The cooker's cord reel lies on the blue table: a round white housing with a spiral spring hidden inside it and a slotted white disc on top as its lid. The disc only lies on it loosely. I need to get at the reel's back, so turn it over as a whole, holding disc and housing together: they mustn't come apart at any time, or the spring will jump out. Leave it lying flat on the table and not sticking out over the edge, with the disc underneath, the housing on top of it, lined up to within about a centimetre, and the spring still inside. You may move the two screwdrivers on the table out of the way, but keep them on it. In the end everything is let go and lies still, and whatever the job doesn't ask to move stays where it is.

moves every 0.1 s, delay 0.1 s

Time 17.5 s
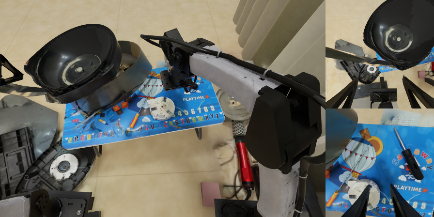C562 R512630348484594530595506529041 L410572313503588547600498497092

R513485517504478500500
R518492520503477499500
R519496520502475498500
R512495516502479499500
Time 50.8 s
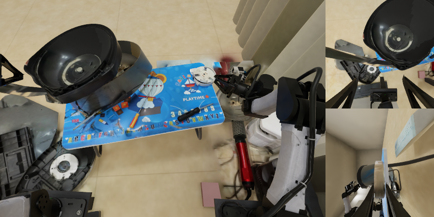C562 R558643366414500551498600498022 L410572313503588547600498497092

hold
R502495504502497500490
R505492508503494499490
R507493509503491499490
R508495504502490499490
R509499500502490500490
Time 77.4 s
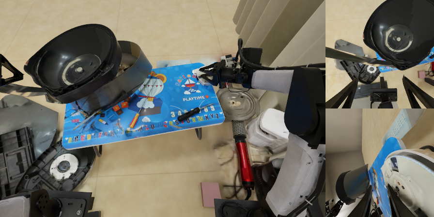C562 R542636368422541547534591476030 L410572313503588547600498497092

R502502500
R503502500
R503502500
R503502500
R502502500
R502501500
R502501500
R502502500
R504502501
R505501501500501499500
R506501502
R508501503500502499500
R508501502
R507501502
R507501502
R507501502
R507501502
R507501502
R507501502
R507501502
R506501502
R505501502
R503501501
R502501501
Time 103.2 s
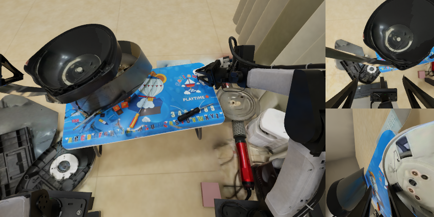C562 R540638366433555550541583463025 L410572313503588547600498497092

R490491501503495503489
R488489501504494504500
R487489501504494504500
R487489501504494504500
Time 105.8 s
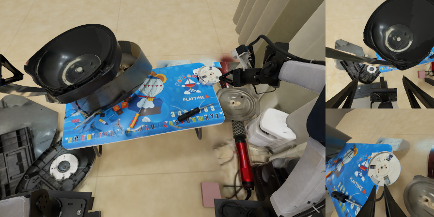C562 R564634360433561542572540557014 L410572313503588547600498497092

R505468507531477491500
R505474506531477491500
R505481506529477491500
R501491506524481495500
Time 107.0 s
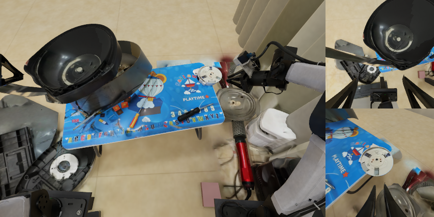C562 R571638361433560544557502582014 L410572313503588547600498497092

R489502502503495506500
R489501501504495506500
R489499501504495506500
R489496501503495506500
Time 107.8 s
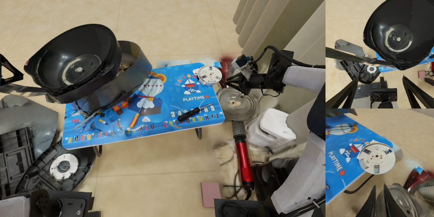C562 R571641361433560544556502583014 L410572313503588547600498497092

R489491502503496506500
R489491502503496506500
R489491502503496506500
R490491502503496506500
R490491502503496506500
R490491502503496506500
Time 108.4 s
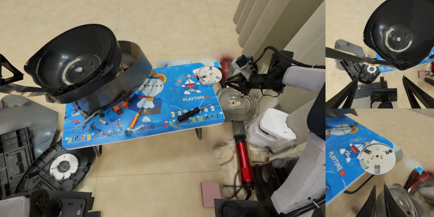C562 R571641361433559544556502583014 L410572313503588547600498497092

R491492502503496506500
R491492502503496505500
R491493502503496505500
R492493502502497505500
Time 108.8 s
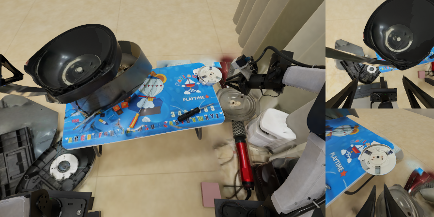C562 R570641361432559544556503583014 L410572313503588547600498497092

R492493502502497505500
R492493502502497505500
R492493502503496505500
R492493503503496505500
R493493503503497504500
R494493503503498503500
R495492504503498502500
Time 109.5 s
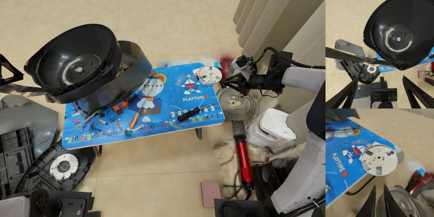C562 R569641360430557543555504583014 L410572313503588547600498497092

R495493503502498502500
R494493503502498502500
R495493503502498502500
R495493503502498502500
R495493503502498502500
R495493503502498502500
R495493503502498502500
R495492505503495503500
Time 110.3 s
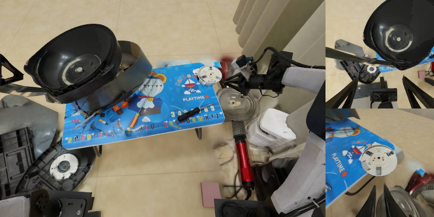C562 R569641360430557543555504584014 L410572313503588547600498497092

R497493508503492503500
R498494510504490502500
R498497510505489501500
R499496509506489501500
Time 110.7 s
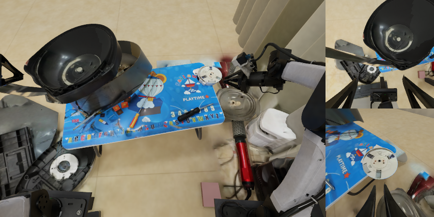C562 R568640362425555536548508587014 L410572313503588547600498497092

R500496510506490501500
R501496510507490501500
R502497509507491500500
R502497508507491500500
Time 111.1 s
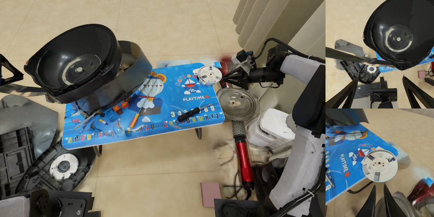C562 R568639364421553529539508592014 L410572313503588547600498497092

R502497508506492500500
R502498507506494500500
R502499505506497500500
R502499503504498500500
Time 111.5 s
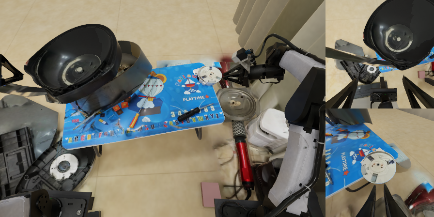C562 R568639366419553526534505594014 L410572313503588547600498497092

R502499501
R502499502
R502500501
R502500501
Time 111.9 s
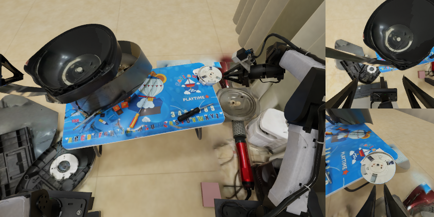C562 R568638366419552526532503595014 L410572313503588547600498497092

R502501501
R502500501
R502500501
R502500501
R502500501
R502500501
R501501501
R501502501
R500503501
R500504500
R499504500
R499505500
R499505500
R498505499
R498505499
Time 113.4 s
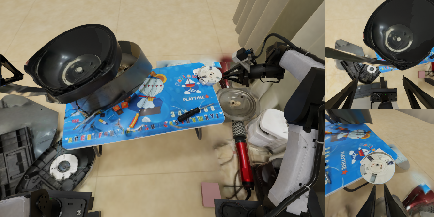C562 R568638367419552527532502595014 L410572313503588547600498497092

R498505499
R498505498
R498505498
R498505499
R498505498
R498505498
R498505498
R498505498
R498505498
R499505498
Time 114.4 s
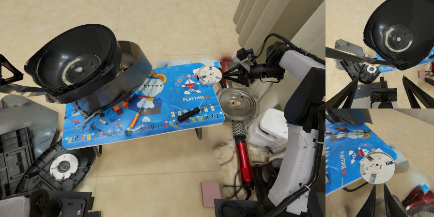C562 R568639367419552527532502595014 L410572313503588547600498497092

R499504499
R499504499
R499503499
R499503499
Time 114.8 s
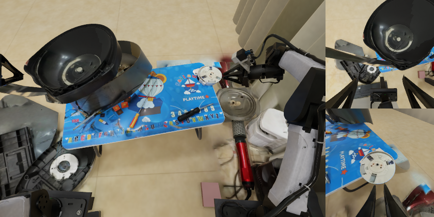C562 R568639367419552527532502595014 L410572313503588547600498497092

R499503499
R500503499
R500503499
R499503499
R499503499
R499503499
R499502499
R499503499
R498503499
R496503499
R495503499
R494502499
R493500500
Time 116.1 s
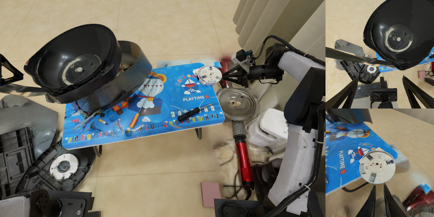C562 R568640367419552527533502594014 L410572313503588547600498497092

R492499500
R490497500
R489497499
R488496499
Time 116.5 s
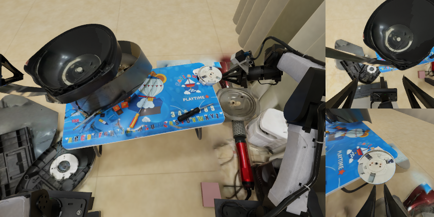C562 R568641367419552527534503594014 L410572313503588547600498497092

R488494500
R488492501
R488491501
R490490501
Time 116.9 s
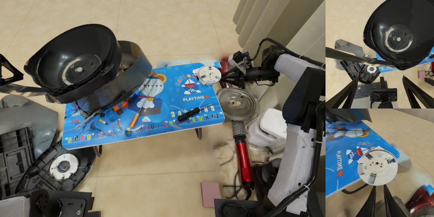C562 R566643367419552527534504594014 L410572313503588547600498497092

R492488501
R493488501
R494488501
R494488501
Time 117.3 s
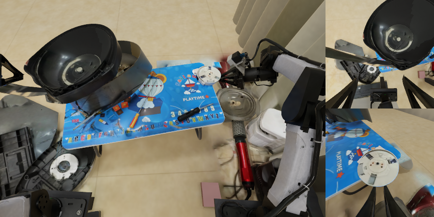C562 R565643367419552526534505594014 L410572313503588547600498497092

R494488501
R494488501
R494488501
R495488501
R497487502
R499488502
R500490502
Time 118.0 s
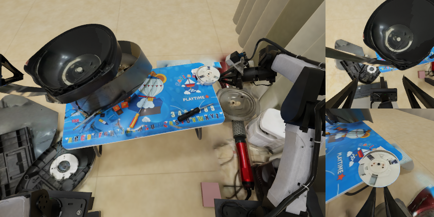C562 R563643367418552525533505594014 L410572313503588547600498497092

R500490502
R500490502
R500490502
R500490502
R500490502
R500490502
R500491502
R500495501
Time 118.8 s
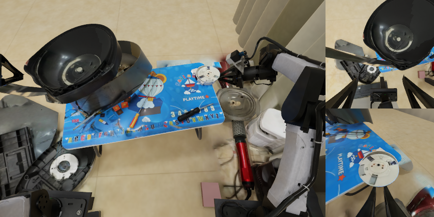C562 R563641367418552526533504594014 L410572313503588547600498497092

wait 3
R505499500
R508499499
R513499499
R518498500
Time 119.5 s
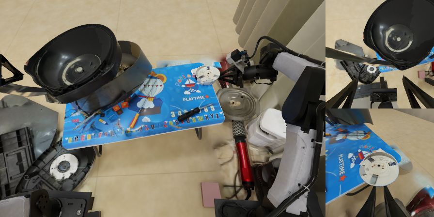C562 R563640366418552525532506594014 L410572313503588547600498497092

R526497502503501499500
R535499501503502499500
R533502502502507498500
R526507502500511497500
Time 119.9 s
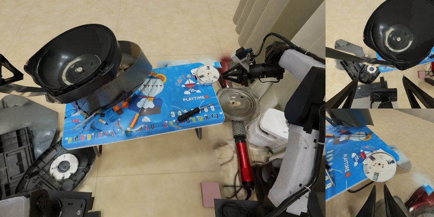C562 R568637366419552527533503594014 L410572313503588547600498497092

R514509498494514497500
R509502497491517497500
R509498498490521496495
R507499497488524496495
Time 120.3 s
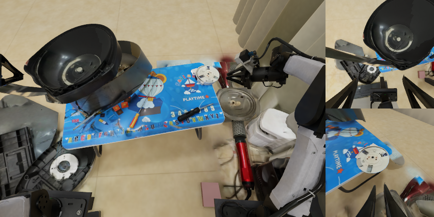C562 R572639366425555538545500589013 L410572313503588547600498497092

R505503497485526497500
R503507497484527497500
R504509498484528496500
R506509498485529496500
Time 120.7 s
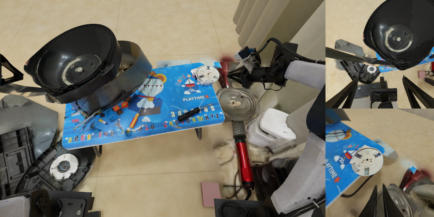C562 R572637366438561549564503577009 L410572313503588547600498497092

R508508499486529495500
R509507499487530494500
R510507500488530494500
R511507500489530493500
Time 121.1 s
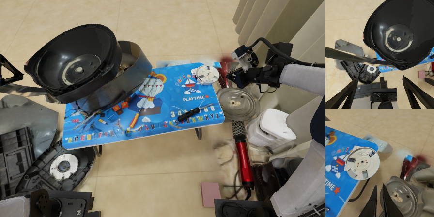C562 R572637365454569556581507558009 L410572313503588547600498497092

R512506501489530493500
R513506501490530492500
R513505500490531492500
R514506499490531492500
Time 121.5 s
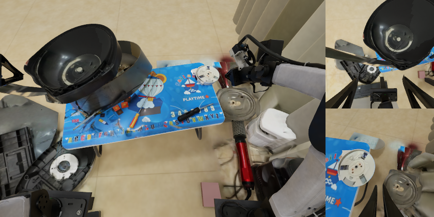C562 R571637365476578558595506532009 L410572313503588547600498497092

R515505499491531492500
R516501502493531491500
R514497507494531490495
R511495511496530490495
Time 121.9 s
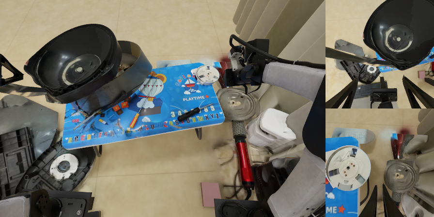C562 R571639362493585552600503509007 L410572313503588547600498497092

R508502514498523492500
R508513512498517494500
R508522509496512495500
R508523505496508496500
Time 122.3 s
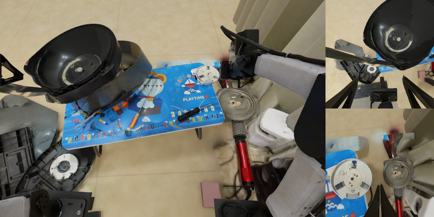C562 R570636365507585552599498489000 L410572313503588547600498497092

R505520507497505496500
R503518508498504496500
R502519509498503496500
R501520509498503497500
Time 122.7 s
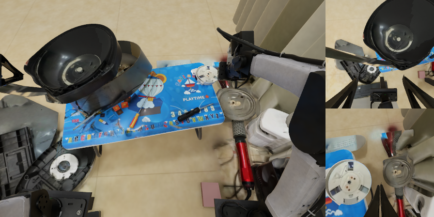C562 R570637365509586551599498487000 L410572313503588547600498497092

R503518508498502497500
R505515507498502497500
R506513506498502496500
R507513506498502496500
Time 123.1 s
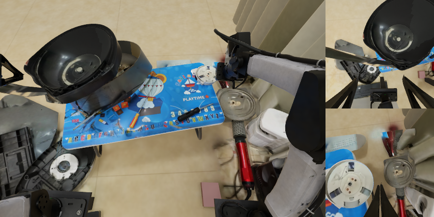C562 R569639366509586551599498487000 L410572313503588547600498497092

R507514506498502496500
R506515505498502497500
R506515505498502497500
R506515505498502497500
R506515505498502497500
R506515505498502497500
R506514503498502497500
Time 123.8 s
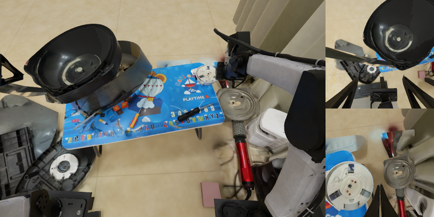C562 R569640367510586550599497486000 L410572313503588547600498497092

R505507502499502498500
R503501502
R502498503
R502499502
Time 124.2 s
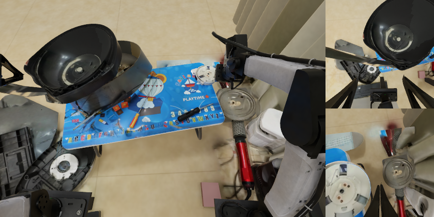C562 R570642367512587549599495485000 L410572313503588547600498497092

R502499502
R501499502
R502499502
R502499502
R502499502
R502499502
R502499502
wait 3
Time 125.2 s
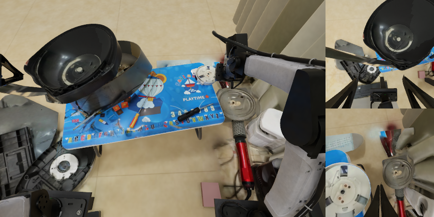C562 R570642367512586549599495485000 L410572313503588547600498497092

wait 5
R501500500500500500509
R500500500500500500509
R500500500500500500506
hold
hold
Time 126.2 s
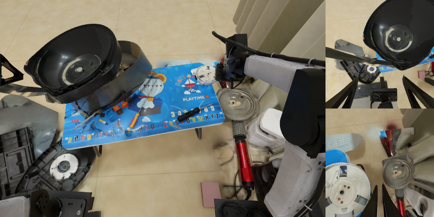C562 R570642367512586549599495485008 L410572313503588547600498497092

hold
R500500500500500500507
R500500500500500500507
hold
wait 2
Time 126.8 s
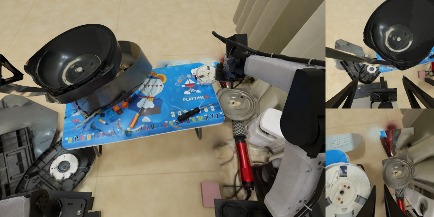C562 R570642367512586549599495485014 L410572313503588547600498497092

hold
R500500500500500500508
R500500500500500500508
hold
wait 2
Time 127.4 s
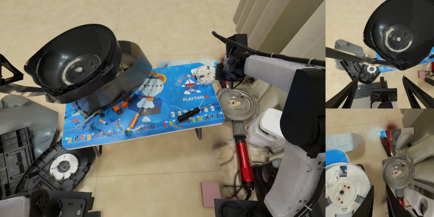C562 R570642367512586549599495485022 L410572313503588547600498497092

hold
R500500500500500500508
R500500500500500500508
hold
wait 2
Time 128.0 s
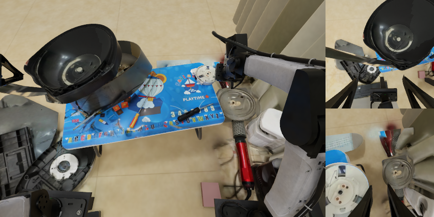C562 R570642367512586549599495485029 L410572313503588547600498497092

hold
R499500500500499500508
R499500500500499500509
R499500500500499500505
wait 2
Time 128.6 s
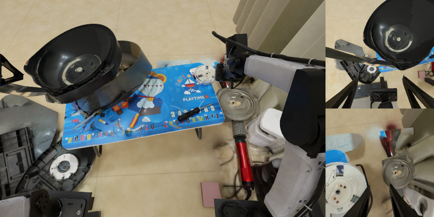C562 R570642367512586549599495485038 L410572313503588547600498497092

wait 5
R511498498499500500492
R522494496499500500492
R519493496503502507494
R515491496507505514500
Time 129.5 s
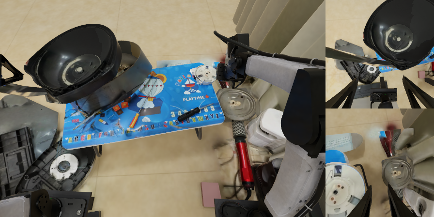C562 R572642368512586550599495485030 L410572313503588547600498497092

R506489494509506520500
R499484492510507523500
R497479494511507526505
R496479493511507527505
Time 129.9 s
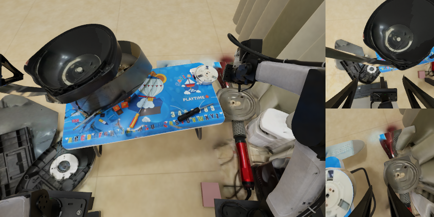C562 R576643368501582557597513480030 L410572313503588547600498497092

R496481491510506528505
R495483490509505528500
R494484490508504529500
R494483489508503529500
